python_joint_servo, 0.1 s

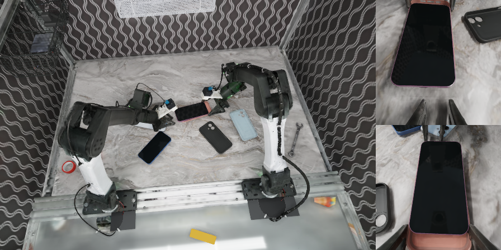R joints 10 133 95 -59 -50 -98, 381 -112 19, -20 74 -64, 97 25 -2, 75. L joints -23 109 52 -1 40 40, 326 54 17, 12 -74 -66, -97 -24 9, 26. Camera -127 4 848, 46 -2 -89, -8 -100 -2
right.servo_j([0.168, 2.317, 1.653, -1.025, -0.868, -1.714])
right.gripper.move(0.075)
left.servo_j([-0.393, 1.900, 0.910, -0.024, 0.702, 0.695])
left.gripper.move(0.026)

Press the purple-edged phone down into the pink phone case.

right.servo_j([0.169, 2.319, 1.655, -1.026, -0.841, -1.720])
right.gripper.move(0.035)
left.servo_j([-0.391, 1.914, 0.908, 0.077, 0.695, 0.691])
